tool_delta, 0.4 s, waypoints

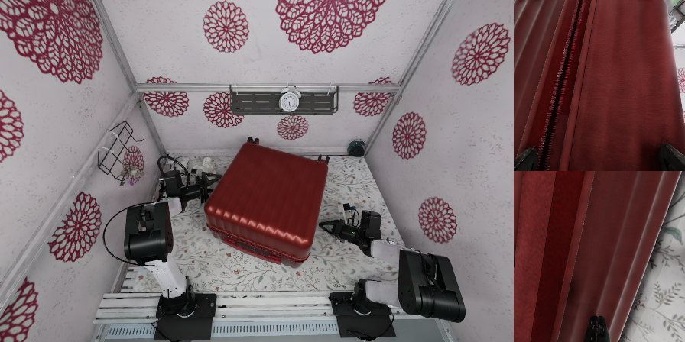R 272 803 396, -77 39 50, 49 87 8, 0. L -152 722 538, 88 16 45, 13 -99 10, 92. Camera 891, 1 76 65, 100 -1 0

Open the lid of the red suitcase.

R504487515502502499500 L478505514498488496501
